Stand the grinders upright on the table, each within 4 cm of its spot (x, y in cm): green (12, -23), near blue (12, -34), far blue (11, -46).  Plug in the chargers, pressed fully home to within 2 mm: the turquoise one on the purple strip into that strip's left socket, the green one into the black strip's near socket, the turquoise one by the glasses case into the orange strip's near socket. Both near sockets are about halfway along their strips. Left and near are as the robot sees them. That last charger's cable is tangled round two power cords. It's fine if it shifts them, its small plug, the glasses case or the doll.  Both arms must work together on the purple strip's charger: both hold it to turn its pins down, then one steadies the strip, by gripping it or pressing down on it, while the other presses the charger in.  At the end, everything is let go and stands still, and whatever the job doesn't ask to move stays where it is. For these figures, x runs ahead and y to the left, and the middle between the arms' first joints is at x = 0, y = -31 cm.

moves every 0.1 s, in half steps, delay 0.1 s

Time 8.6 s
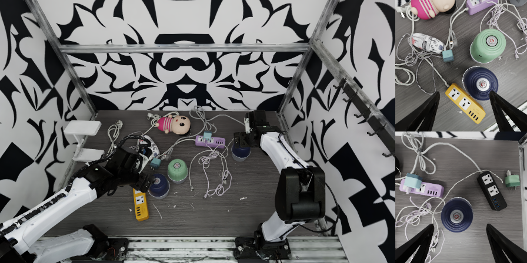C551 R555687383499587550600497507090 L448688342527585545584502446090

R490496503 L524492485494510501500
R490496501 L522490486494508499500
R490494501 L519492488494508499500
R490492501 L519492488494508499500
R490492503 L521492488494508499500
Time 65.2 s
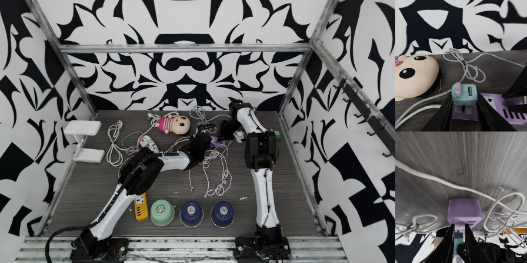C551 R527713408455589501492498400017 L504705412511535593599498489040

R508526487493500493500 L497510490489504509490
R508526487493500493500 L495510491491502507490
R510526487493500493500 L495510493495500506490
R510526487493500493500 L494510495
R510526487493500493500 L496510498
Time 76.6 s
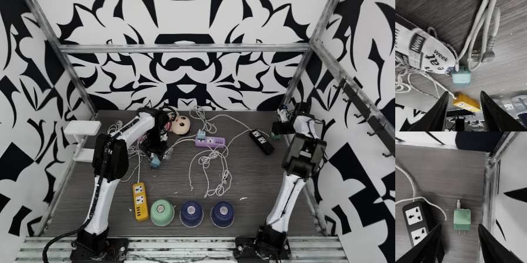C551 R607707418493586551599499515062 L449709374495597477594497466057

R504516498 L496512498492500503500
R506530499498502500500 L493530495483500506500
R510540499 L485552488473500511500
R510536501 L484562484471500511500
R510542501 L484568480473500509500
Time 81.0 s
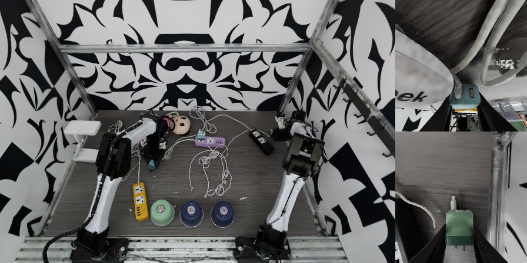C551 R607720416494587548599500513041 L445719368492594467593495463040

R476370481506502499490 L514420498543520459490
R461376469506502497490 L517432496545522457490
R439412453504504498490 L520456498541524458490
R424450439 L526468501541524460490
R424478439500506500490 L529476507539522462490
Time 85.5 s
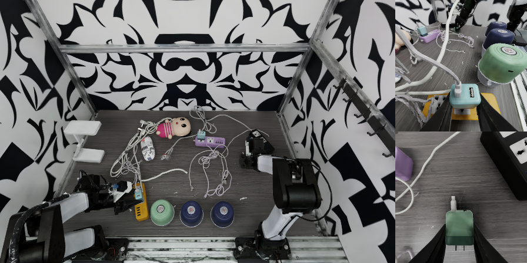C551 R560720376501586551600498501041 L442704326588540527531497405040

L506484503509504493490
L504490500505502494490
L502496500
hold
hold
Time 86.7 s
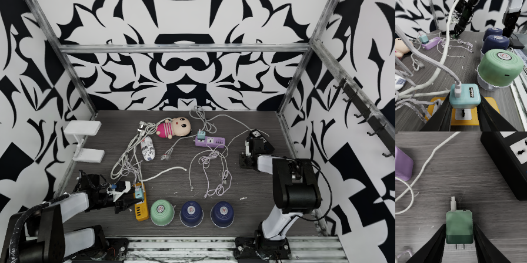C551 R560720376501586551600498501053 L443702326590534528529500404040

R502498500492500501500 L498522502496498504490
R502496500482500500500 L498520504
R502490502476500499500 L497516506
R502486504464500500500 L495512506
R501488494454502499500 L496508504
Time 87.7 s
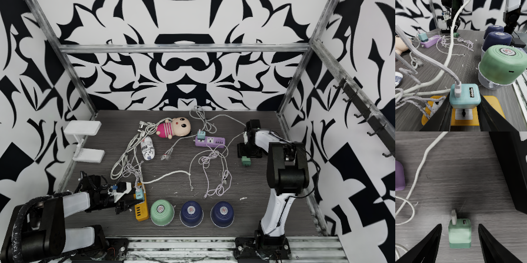C551 R560717382501598520600498502062 L443705327590534527529500404040

R499510454434500498500 L498506500
R500510452434500500500 L498504500
R500506450432500500500
R500502448436500499500
R500496446440500499500
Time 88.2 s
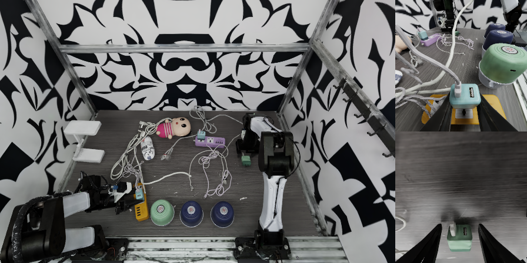C551 R560720384502599489600498503062 L443705327589536528530500405040

R501490442450500500500
R500486446460500499500
R500486448468500500500
R499486456476500501500
R498488464480500500500
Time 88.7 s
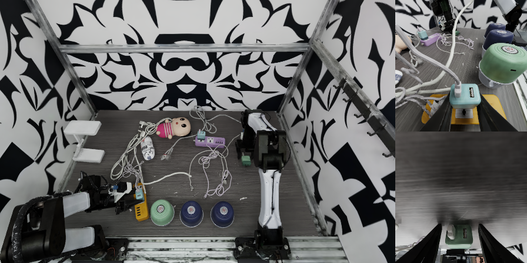C551 R560721381502596471600498503062 L443706327589536528530500405040

R497488470484500500500
R499488472486502500500
R499490476488500501500
R500494480490500501500
R499496488492500501500
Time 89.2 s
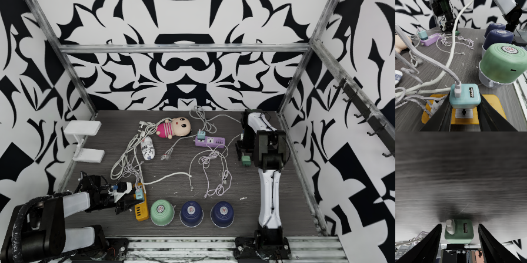C551 R560720378503594466600498503062 L443706327589536528530500405040

R499498494
hold
hold
hold
hold
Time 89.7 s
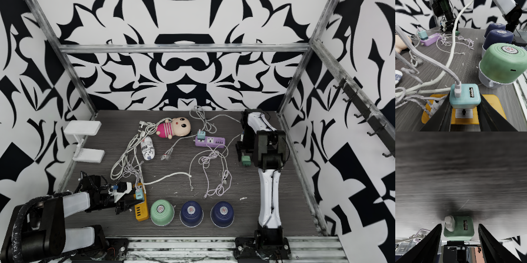C551 R560720377503593463600499503062 L443706327589536528530499405040

hold
R502500502502500500463
R500500502502500500463
R502494502504502498480 L500502498500502500490
R504488504508504497486 L500506498
R507470509517510492486 L500512498
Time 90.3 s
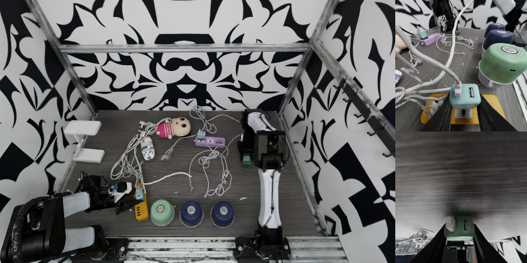C551 R560720377503593463600499503040 L443706327589536527530499405040

R511452513526514487486 L500516500
R515428524539520480490 L500516502
R518406534549524475490 L500512502
R521406543554526472490 L500506504506502501490
R525414545556528472490 L500506504506502501490
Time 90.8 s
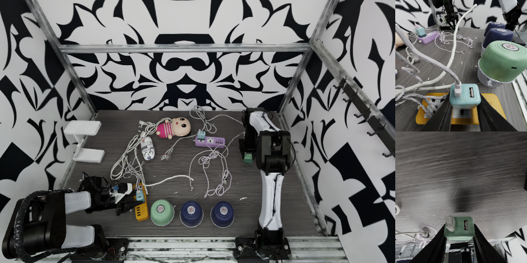C551 R562712377507596474599491494040 L443708326589536526529497404040

R531438546554528472490 L500506502
R535456546554530472490 L500506502
R536462552556530470490 L498506502
R538462559560530471490 L498506500
R537456563562530469490
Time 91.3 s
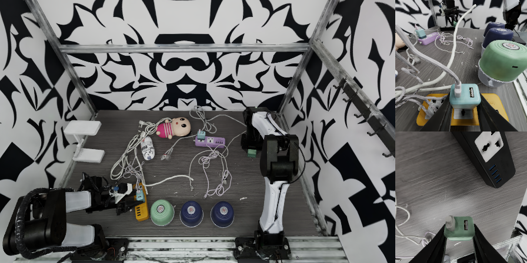C551 R566706381520598495595479476040 L443708326590535526529498404040

R539452565564530469490
R541448567566530469490
R541446567566530469490
R541444567568532470490
R541440567568532468490
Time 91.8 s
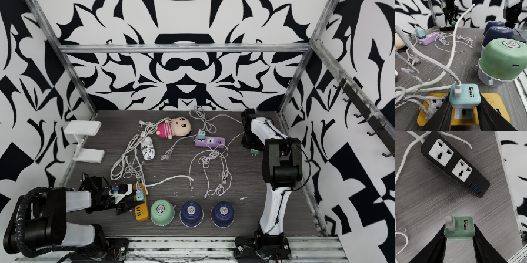C551 R571705386536592515586473457040 L443708326590535526528500404040

R543438567570532468490
R543434565570532468490
R543430563570532470490
R543424561572532470490
R543424561574532468490
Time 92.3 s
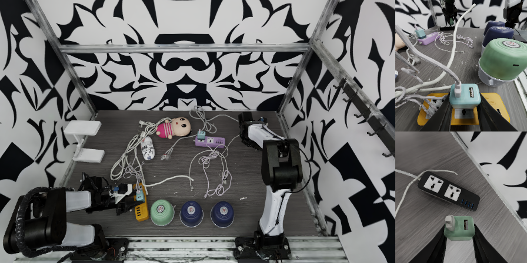C551 R576705393554578530574472438040 L443708326590535526528500404040

R543426559574534468490
R545434560572534468490
R547446560572534470490
R539462545555526476490
R534480534547524479490
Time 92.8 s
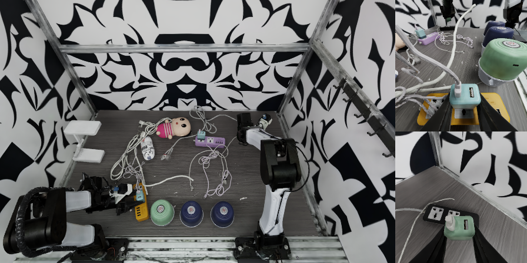C551 R582700402571557542560483422040 L443708326590535526528500404040

R531478532542522483490
R531478530542520485490
R530480524538518486490
R526480519533516490490
R522482515529514489490
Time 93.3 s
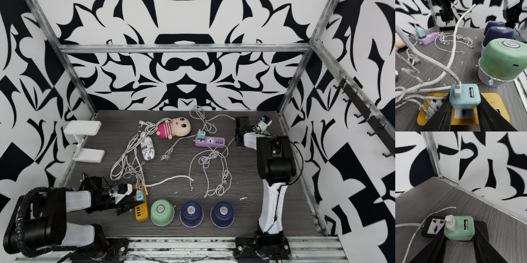C551 R585703406577546544554489416040 L443708326590535526528499404040

R521484512525512491490
R521484508523512491490
R519484506521512492490
R520484504519510492490
R518482502517510494490
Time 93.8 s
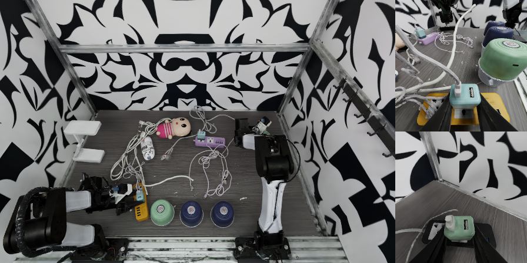C551 R586705408579542545552493415040 L443708326590535526528499404040

R518480500515510494490
R518478500515508494490
R518478500515508494490
R518478500515508494490
R518478500515508494490
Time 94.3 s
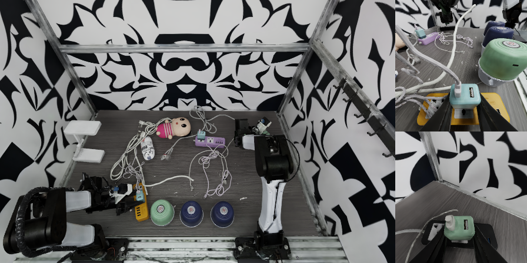C551 R586705408579541545552494415040 L443708326590535526528499404040

R516478502513508495490
R510482503510506497490
R504486502506504499490
R500490504
R500494504
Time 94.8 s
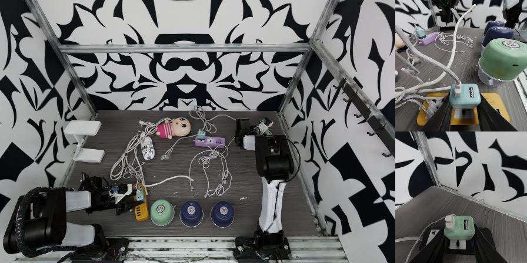C551 R588703408582537544548496413040 L443708326590535526528499404040

R498496504
R498496504
R498496504
R498496504
R498496504
R498496504
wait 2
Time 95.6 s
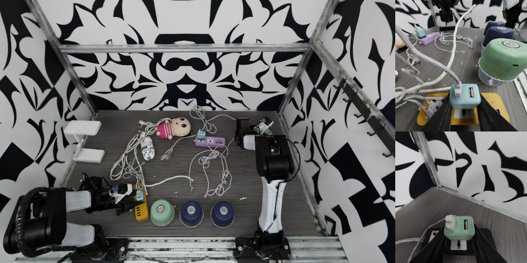C551 R588702408582536544548498412040 L443708326590535526528499404040

hold
hold
R498504500 L500508498
R498506502 L502518496
R498514504498500502490 L499528492495498506490
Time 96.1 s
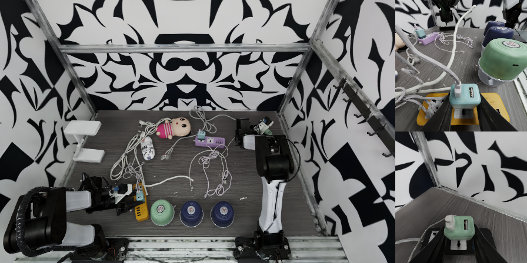C551 R588702408582537544548498412040 L443708326590535526528499404040

R500520504498502504490 L497538488493498511490
R500524504 L492546485488496519490
R500528500496502504490 L490556485483496524490
R498524498 L488554484483496524490
R498520498 L490548485485496522490
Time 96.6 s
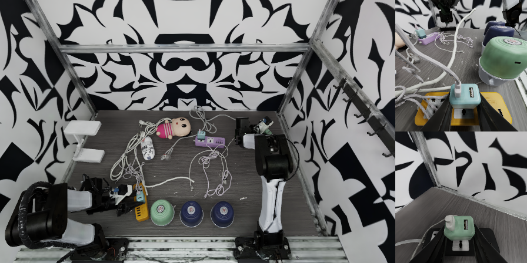C551 R588703409582538543547499412040 L443710326590534527529499404040

R498516500 L490544485485496522490
R498514500 L490544485485496522490
R498514500 L491536489488496519490
R498514500 L493528491492498515490
R500510500 L495522493492498513490
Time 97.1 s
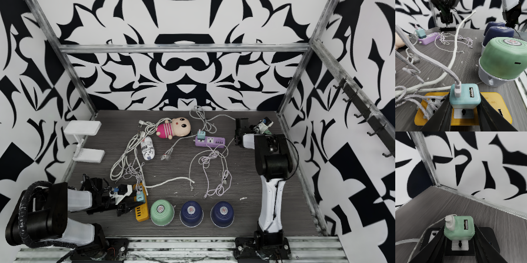C551 R588705409582538542546498411040 L443710326590533527529499404040

R500504500 L494516495495498511490
L494516495495498511490
L496510498497500508490
L498504500499500506490
L498500502500500504490
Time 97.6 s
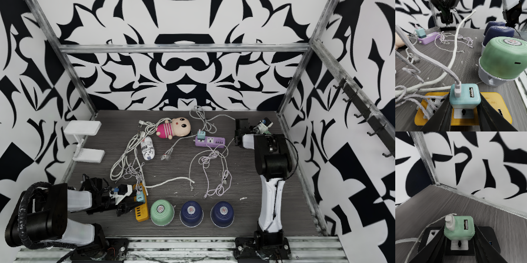C551 R588705409582539542546497411040 L443710326590534527529499404040

L498500504
hold
hold
hold
hold
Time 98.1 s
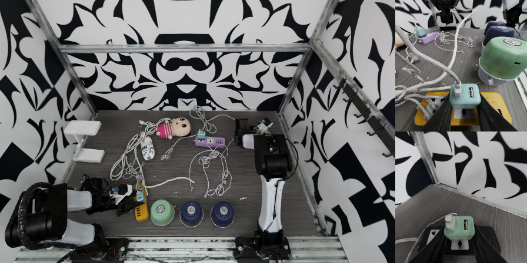C551 R588706409582539542547497412040 L443710326590534527529498404040

hold
hold
hold
hold
hold
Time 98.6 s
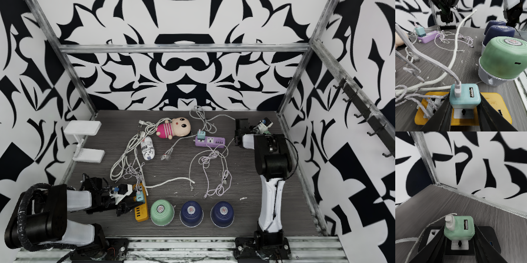C551 R588706409582539542547497412040 L443710326590535527529498404040

L500500502504500502514
L500500502504500502514
R498502498500500502490 L496498502502500500511
R500506498 L496492500
R498510498 L486486496502498496500
